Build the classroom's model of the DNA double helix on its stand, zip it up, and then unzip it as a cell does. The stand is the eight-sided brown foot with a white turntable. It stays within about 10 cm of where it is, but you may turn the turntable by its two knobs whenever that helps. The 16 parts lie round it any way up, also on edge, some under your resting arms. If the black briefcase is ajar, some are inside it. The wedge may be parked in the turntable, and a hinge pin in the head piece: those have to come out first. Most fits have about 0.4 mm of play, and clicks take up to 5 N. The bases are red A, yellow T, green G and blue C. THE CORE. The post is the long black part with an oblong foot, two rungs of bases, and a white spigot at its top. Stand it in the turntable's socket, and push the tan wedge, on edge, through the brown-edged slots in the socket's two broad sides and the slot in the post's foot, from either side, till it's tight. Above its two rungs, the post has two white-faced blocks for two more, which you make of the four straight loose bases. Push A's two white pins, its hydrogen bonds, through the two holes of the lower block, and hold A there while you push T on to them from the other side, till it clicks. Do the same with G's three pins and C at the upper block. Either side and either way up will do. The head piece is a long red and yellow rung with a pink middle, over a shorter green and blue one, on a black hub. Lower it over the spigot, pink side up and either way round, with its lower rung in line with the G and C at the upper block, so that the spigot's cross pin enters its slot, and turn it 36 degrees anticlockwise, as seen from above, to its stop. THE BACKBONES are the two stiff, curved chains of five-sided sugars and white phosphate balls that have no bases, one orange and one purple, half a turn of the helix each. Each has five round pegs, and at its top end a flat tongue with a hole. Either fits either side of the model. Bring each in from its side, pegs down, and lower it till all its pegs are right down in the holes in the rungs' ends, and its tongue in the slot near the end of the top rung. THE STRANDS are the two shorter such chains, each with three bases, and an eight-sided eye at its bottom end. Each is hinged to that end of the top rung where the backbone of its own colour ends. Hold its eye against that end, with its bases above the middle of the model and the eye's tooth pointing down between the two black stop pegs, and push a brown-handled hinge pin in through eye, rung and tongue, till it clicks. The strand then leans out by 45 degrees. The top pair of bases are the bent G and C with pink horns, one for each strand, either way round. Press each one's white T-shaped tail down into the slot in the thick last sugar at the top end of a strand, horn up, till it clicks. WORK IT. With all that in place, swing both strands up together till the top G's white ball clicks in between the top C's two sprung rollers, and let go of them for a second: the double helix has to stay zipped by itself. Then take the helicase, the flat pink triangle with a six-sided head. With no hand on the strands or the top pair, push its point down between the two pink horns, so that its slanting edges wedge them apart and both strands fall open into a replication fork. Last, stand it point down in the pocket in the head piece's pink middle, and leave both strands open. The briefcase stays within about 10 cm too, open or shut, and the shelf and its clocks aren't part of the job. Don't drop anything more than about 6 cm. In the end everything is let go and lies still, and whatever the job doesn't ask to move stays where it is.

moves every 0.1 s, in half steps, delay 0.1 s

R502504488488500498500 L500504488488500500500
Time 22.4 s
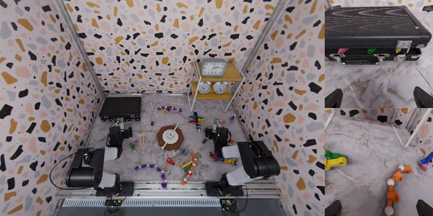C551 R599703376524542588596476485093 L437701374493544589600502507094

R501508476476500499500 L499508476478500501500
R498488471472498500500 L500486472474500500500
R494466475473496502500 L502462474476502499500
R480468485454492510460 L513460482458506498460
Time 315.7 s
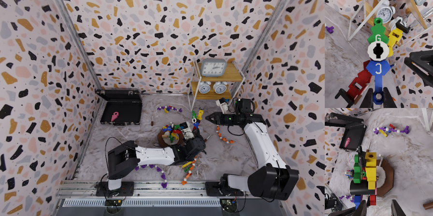C551 R568658364434560545575561527030 L554667349541525588569428488015

R489482519501502506500 L500506498
R494484513 L500504498
R496484514506498503500
R496484514506498501500
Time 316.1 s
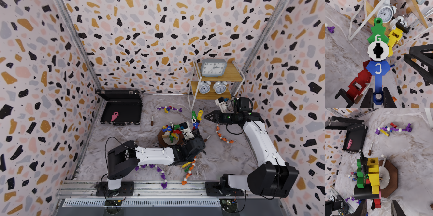C551 R567658365433560544573564523030 L553668349541525588570429488015

R496486514506498501500
R496488512506498501500
R497494506
R497498504
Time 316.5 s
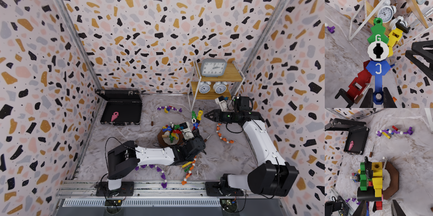C551 R567656366433558545572564525030 L553668349541526588570429488015

hold
hold
hold
hold
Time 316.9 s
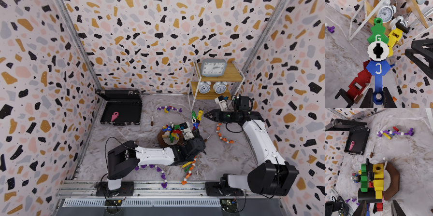C551 R566656366432558545572564526030 L553668349541526588570429488015

hold
R492504515504502499500
R486508528506506499500
R485510532508506499500
R488524527503506496500
R493532517499506496500
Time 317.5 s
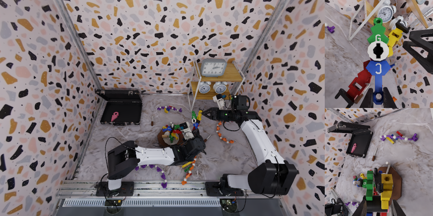C551 R563654369431555548571564529030 L553668349541526588570429488015

R492536511494504497500
R495536507494504497500
R495534507494504497500
R493536505495504495500 L506496499
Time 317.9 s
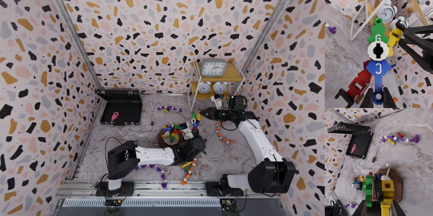C551 R561656371431555548571564530030 L553668349540526588571430489015

R493538505495502495500 L506494499
R493540503493502495500 L508494499
R496538501492502497500 L510492497
R498538500492502497500 L511492495
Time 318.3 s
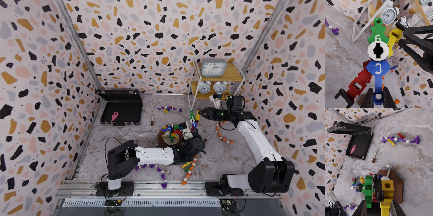C551 R560657372431554548571563530030 L552669350538526589571430490015

R500536498490502497500 L511492494
R500536498490502497500 L513492494
R500536498490502497500 L513492494
R500536498490502497500 L511492494
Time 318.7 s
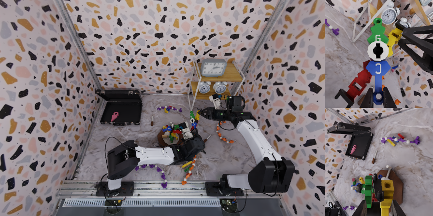C551 R560657372431554548571563531030 L552669350538526589571431490015

R501534496490502497500 L511492494
R500528498492502497500 L511492495
R500522498492502497500 L513488496501504494490
R502518498494502497500 L513486496501504494490
